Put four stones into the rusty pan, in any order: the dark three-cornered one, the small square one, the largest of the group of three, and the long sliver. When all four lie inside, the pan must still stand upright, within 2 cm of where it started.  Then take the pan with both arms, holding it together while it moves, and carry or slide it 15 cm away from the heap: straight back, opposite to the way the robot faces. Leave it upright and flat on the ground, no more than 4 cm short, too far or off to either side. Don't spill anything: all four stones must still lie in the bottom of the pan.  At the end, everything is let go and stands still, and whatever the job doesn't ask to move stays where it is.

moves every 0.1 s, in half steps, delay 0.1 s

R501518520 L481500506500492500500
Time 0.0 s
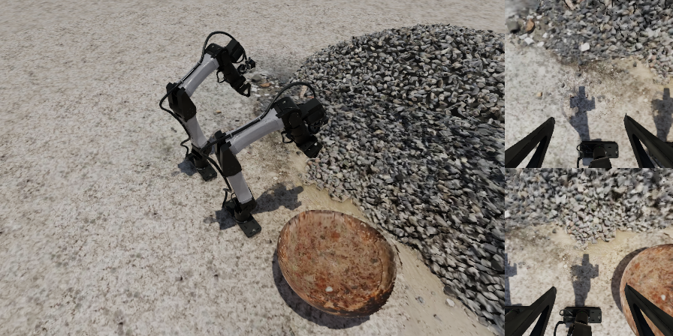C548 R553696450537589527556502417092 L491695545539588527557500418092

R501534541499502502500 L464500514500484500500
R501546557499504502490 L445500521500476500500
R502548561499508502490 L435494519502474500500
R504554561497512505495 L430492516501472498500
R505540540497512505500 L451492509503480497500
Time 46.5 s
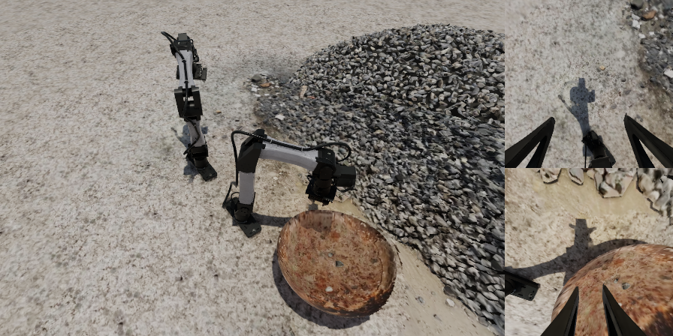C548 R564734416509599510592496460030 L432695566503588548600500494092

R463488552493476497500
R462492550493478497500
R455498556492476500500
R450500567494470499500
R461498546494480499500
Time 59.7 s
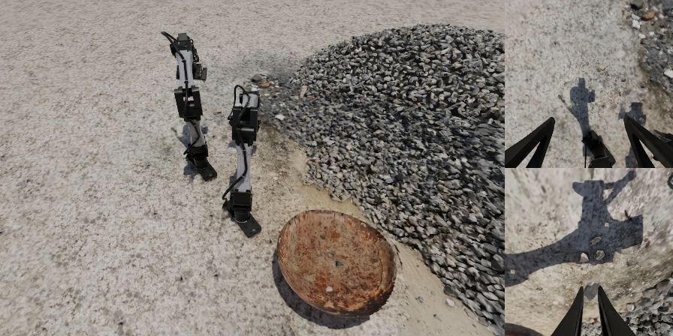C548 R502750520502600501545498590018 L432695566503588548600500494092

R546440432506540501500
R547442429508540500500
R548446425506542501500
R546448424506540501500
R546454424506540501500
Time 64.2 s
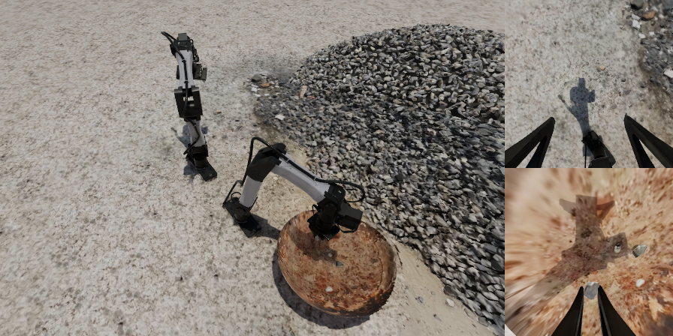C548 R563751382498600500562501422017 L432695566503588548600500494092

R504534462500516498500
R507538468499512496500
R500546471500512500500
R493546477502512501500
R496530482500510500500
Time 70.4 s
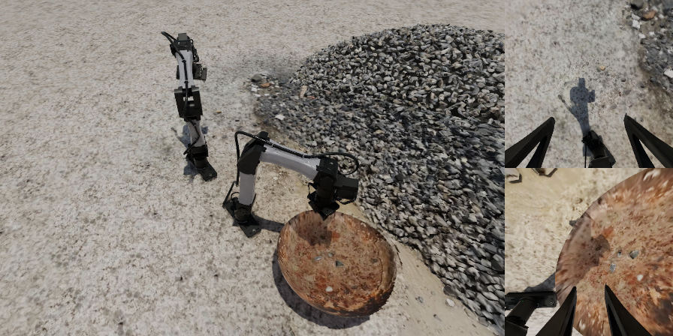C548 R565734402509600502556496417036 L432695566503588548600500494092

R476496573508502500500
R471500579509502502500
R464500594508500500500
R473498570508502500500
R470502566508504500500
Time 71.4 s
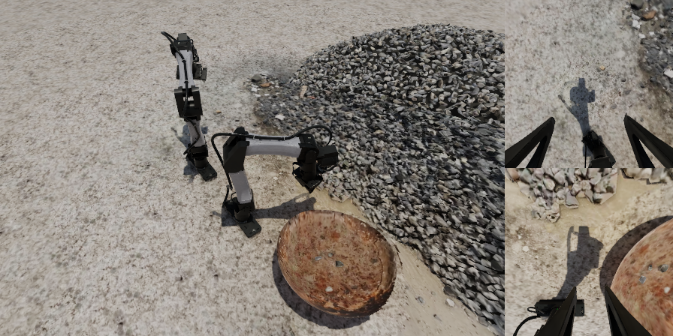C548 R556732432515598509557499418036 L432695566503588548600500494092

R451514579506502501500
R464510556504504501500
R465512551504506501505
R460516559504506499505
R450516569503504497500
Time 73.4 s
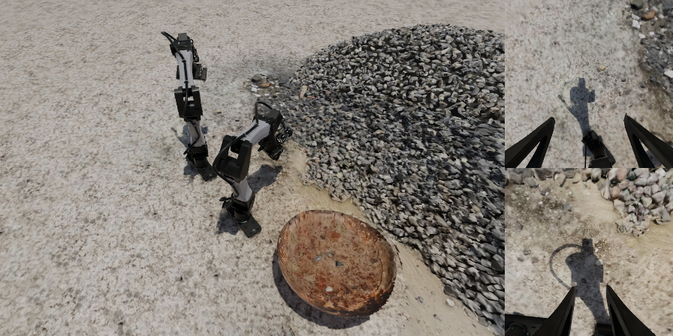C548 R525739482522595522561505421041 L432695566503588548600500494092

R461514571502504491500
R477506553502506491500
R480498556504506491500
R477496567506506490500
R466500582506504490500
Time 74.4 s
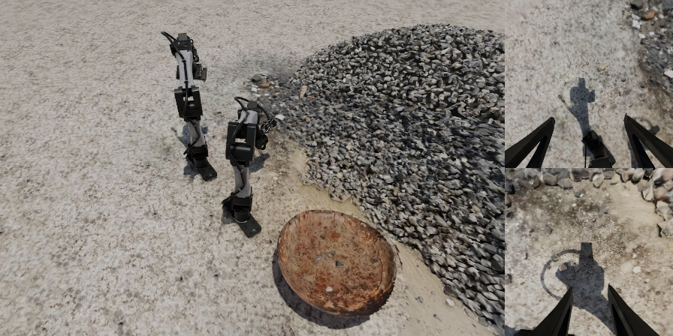C548 R510744505526593525561504421045 L432695566503588548600500494092

R475502561504504491505
R473502568506504490505
R460504583507502488500
R471506560504502491500
R473504560506502490500
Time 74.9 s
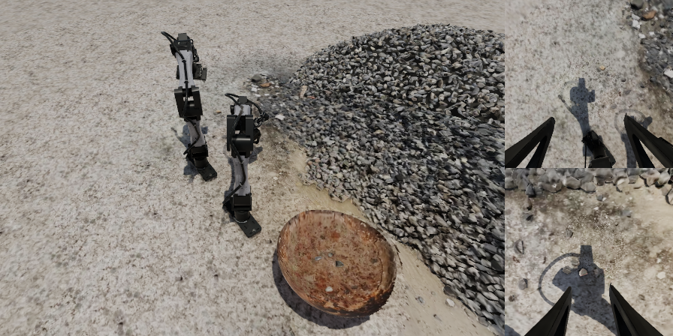C548 R502746519529592528561504421049 L432695566503588548600500494092

R471502568506502490500
R457506582506502488500
R468508559504502489500
R469510554502502489500
R469508561504502489500
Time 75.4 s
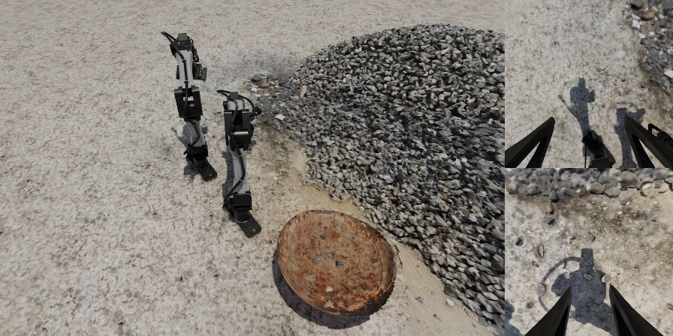C548 R495747531532590531561506421049 L432695566503588548600500494092

R458510575504500489500
R467514551500500490500
R469514550502500489500
R467512559504502489500
R458514574504500489500
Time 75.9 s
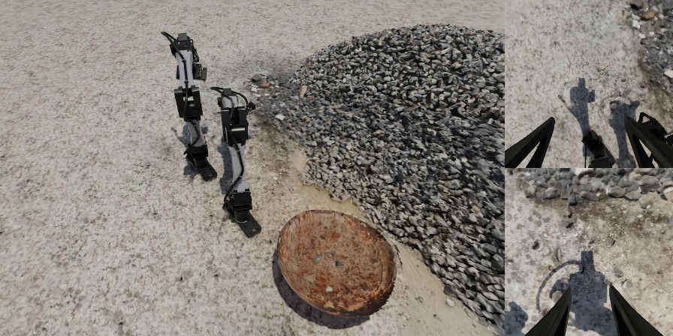C548 R489748543533588534561507421049 L432695566503588548600500494092

R467516551502500489500
R471524550502500489505
R470526558501502487505
R468532565501500487500
R476556555500500490500
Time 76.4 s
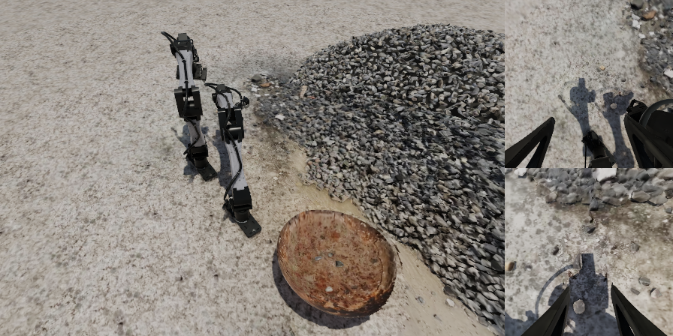C548 R481751557536586537562507422053 L432695566503588548600500494092

R490566543500500490500
R499552529500500490500
R505548523500500492500
R509542521501500494500
R510542518501500494500
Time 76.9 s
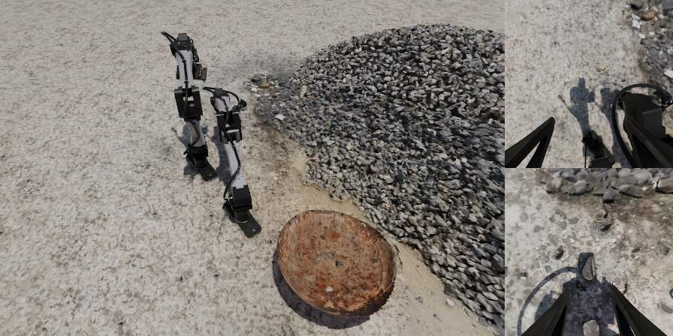C548 R480760563537585537562507422053 L432695566503588548600500494092

R507538513498498492500
R511538510498498492500
R512536507496498493500
R513540505494498491500
R513546501494498491500
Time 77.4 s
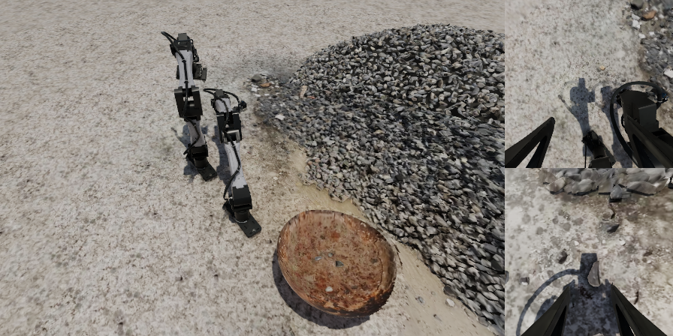C548 R480763565537585539562509422053 L432695566503588548600500494092

R512544506494498493500
R513538503494498493500
R513540501494498491500
R510534500494498493500
R506528499494498493500
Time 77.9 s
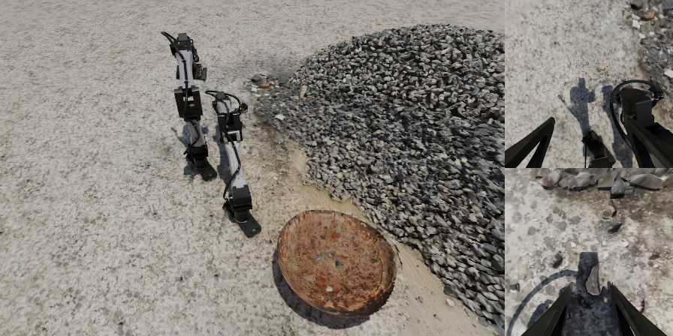C548 R481767567537585538562509422053 L432695566503588548600500494092

R505526497494498493500
R506526499494498493500
R505526497494498493500
R506526499494498493500
R506526499494498493500
R506524499494498493500
R506524499494498493500
R506522499494498493500
R506522499494498493500
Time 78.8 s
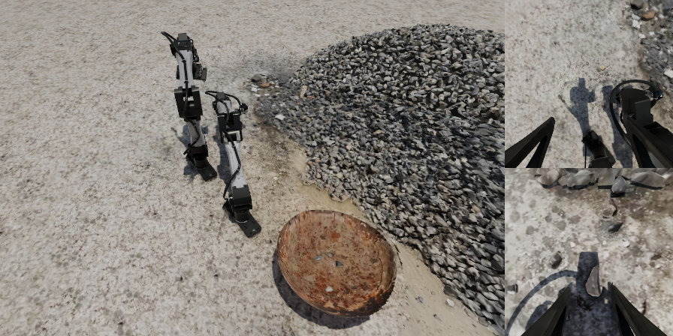C548 R481767566537585538562508422053 L432695566503588548600500494092

R506522499494498493500
R506520499496498493500
R506520499496498493500
R506516499496498493500
R506516499496498493500
R506516499496498493500
R506516499497498495500
R506514499497498495500
R506514499497498495500
R506514499497500495500
R506514499497500495500
R504514499497500495500
R504512499
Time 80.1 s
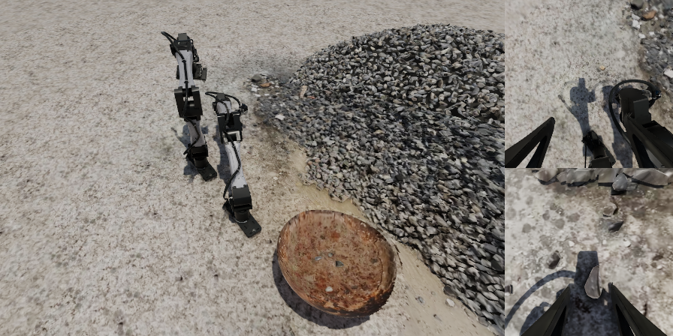C548 R481769566537585537562507422053 L432695566503588548600500494092

R504510501
R504508499
R506510499
R505510497497500495500
R505510497497500495500
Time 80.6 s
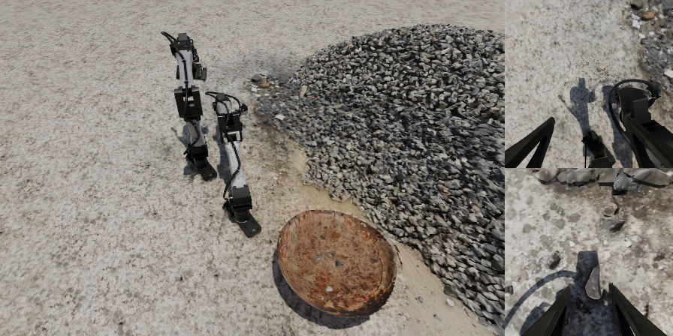C548 R481769567537585538562507422053 L432695566503588548600500494092

R508512498497500495500
R512514499497500495500
R512514499497500495495
R510514500497500495495
R508514498497498495493
R506514499497498495493
R506514499497498495493
R506514499497498495493
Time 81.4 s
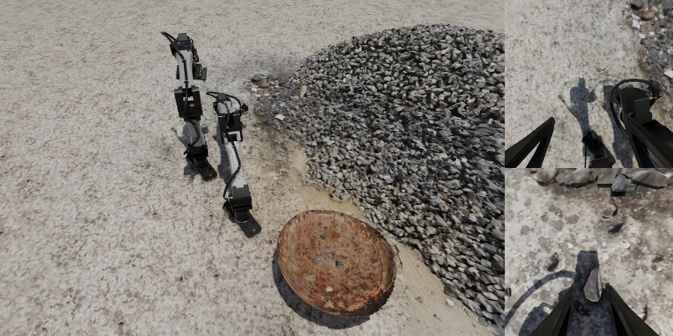C548 R482769567538585537562507422043 L432695566503588548600500494092

R506514499497498495493
R506514499497498495493
R506514499499500494493
R506514499499500494493
R505514497497500495493
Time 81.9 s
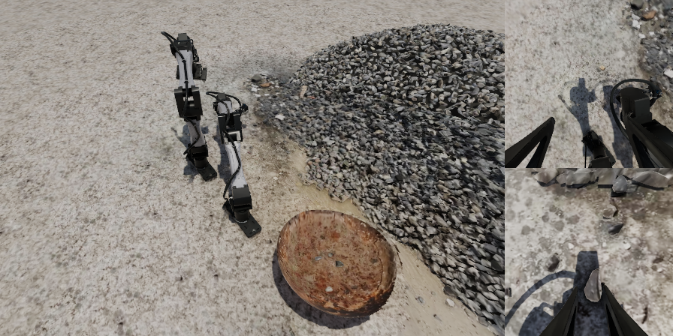C548 R482768567538584538562507422029 L432695566503588548600500494092

R505516495497500495493
R505516495497500497493
R503514495495500497493
R504516493495500497493
R503516495495500497493
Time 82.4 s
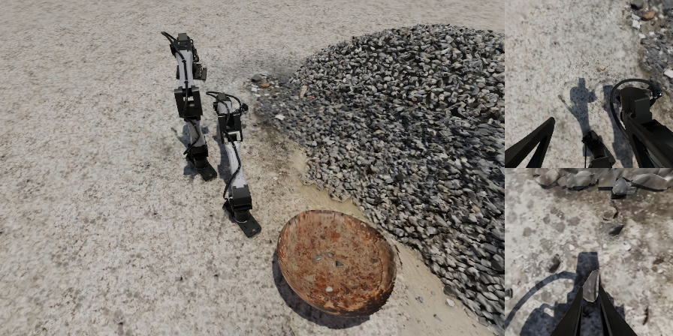C548 R482768567538584538562507422018 L432695566503588548600500494092

R503516493495500497495
R503514495495500497495
R502496501499500496506
R502474510501500498500
R504444499
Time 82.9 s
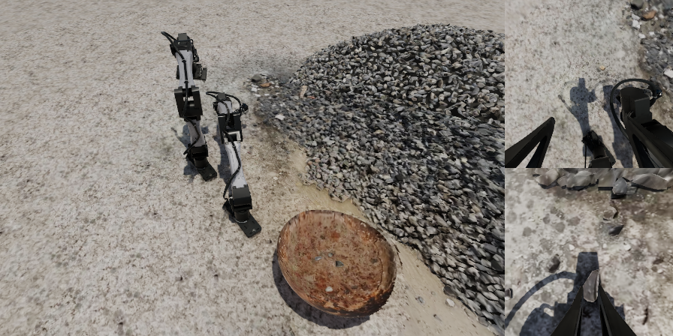C548 R482768567538584538562506422018 L432695566503588548600500494092

R504418489
R504414483
R502396491510500498500
R499396502516500498500
R498410509516500500500
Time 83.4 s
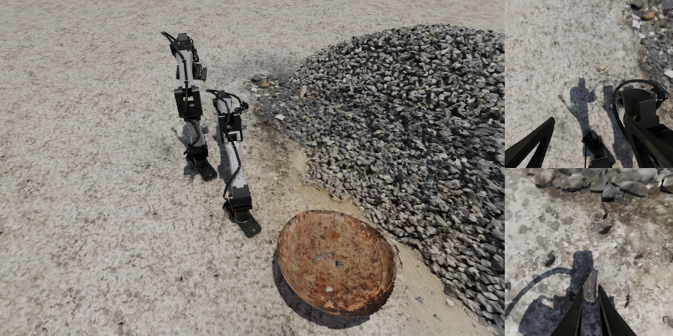C548 R483762564539585534562503422018 L432695566503588548600500494092

R499432506512500499500
R499446504510498500500
R499448504510498498500
R499450502508498498500
R499450504508500498500
R499450504510500500500
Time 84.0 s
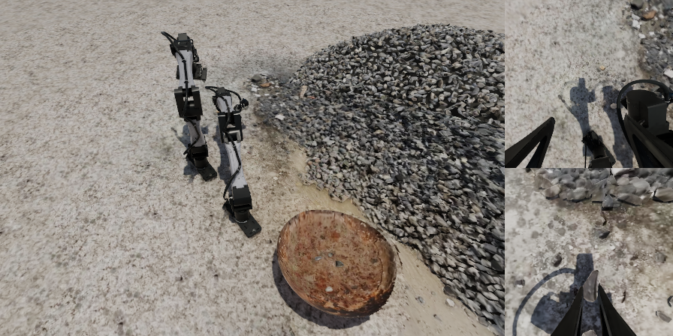C548 R483759564539585535562503422018 L432695566503588548600500494092

R497450507510500500500
R499454504510500500500
R499454504510500500500
R499454502508500498500
R499456502508500498500
R499454504510500498500
R499454504508500498500
R499456502508500498500
R499454504510500500500
R499458504508500500500
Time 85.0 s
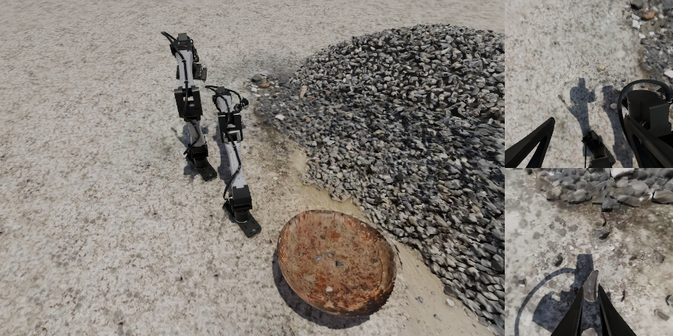C548 R483758564539585535562504422018 L432695566503588548600500494092

R499458502508500498500
R499458502508500498500
R499458502508500498500
R499458502508500498500
R499458502508500498500
R499458502508500500500
R500464502508500500500
R500476500
R500494498
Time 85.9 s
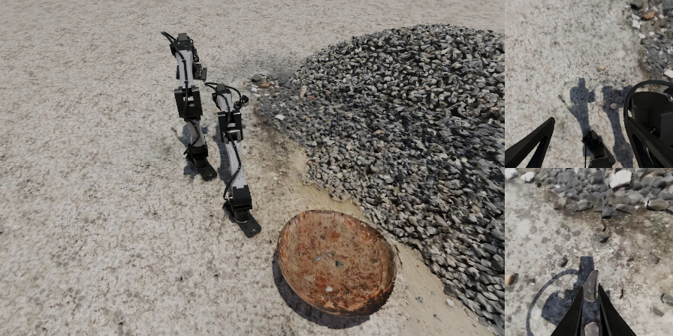C548 R483752565539583539562508422018 L432695566503588548600500494092

R500508498
R500512498
R499512496
R510502479498502499500
R520494461496506501500
R529480440496512501500
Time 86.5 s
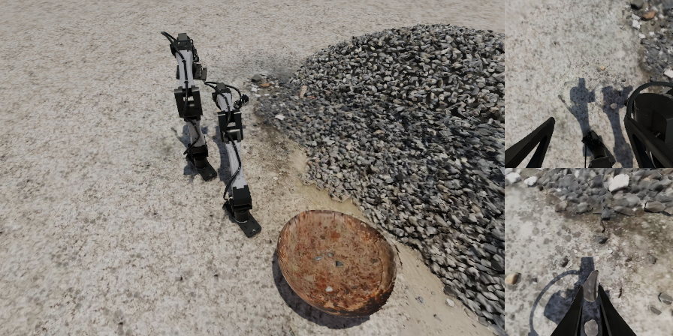C548 R484752563539583538562507422018 L432695566503588548600500494092

R540468433500516502500
R546468432503518503500
R547474429500520502500
R546484426499520502500
R546490424499520502500
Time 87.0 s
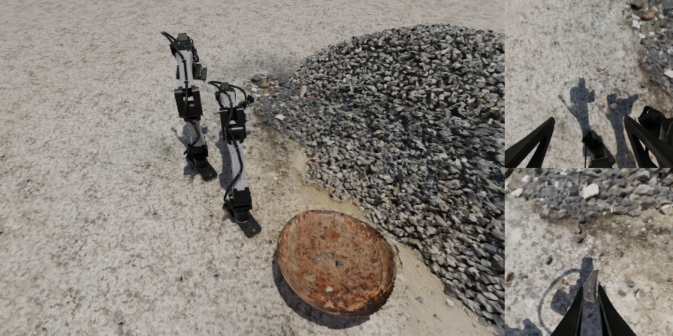C548 R492743549542584535555507417018 L432695566503588548600500494092

R534498445499516502500
R534498445499516502500 L515504494500504498500
R536502436499516502500 L532508486498508499500
R544500422497518503500 L544510479495510497500
R534500445499516502500 L537506481497508497500
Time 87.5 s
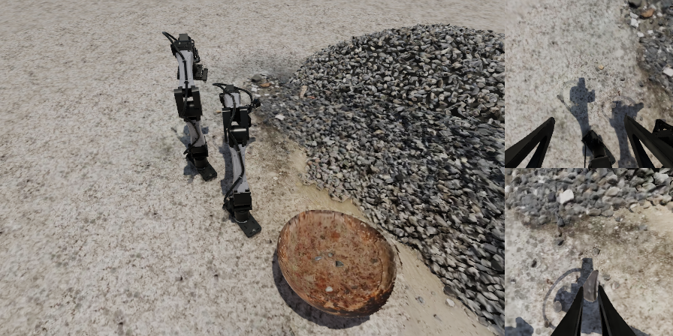C548 R499739535544585530547507412018 L436696566505588547599500490092

R534500445499516502500 L547510475495508495500
R536510432497516503500 L564516467492512494500
R543512418495518503500 L579520461490516494500
R533508441497514503500 L554514469493510496500
R532510443497514503500 L554516469491508496500
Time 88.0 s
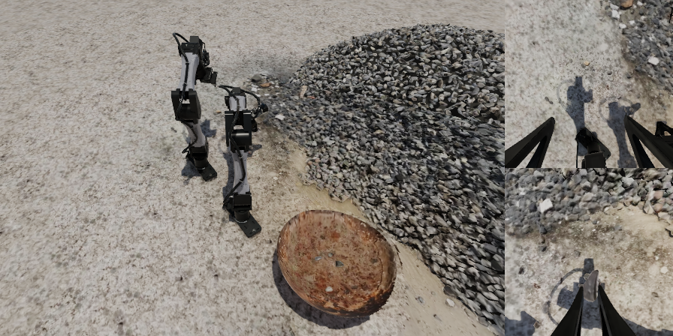C548 R507735524546585527539509408018 L448697561513589543598496478092

R534518433495514503500 L562518465491510496500
R541520419493518504500 L574522458488514494500
R529516440495514503500 L550516468491506496500
R527514440497514505500 L550516468491506496500
R531522429493514504500 L560518466491508496500
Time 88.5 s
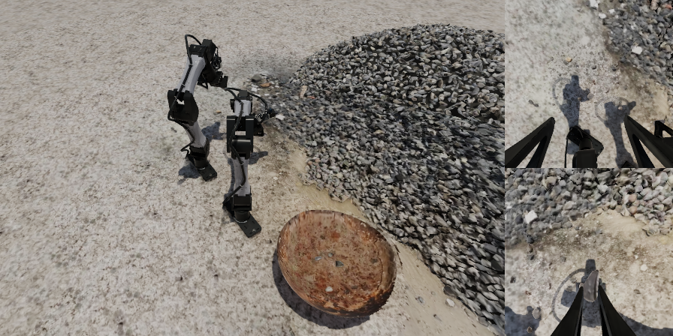C548 R513733512548585524531509405018 L461700556520591537595491469092

R540522415493516506500 L572520459491512496500
R527520438493512506500 L550516470493506497500
R524520437493512506500 L549514472493506496500
R527526430491512506500 L556516468493508496500
R533526414489514507500 L571520461493514496500
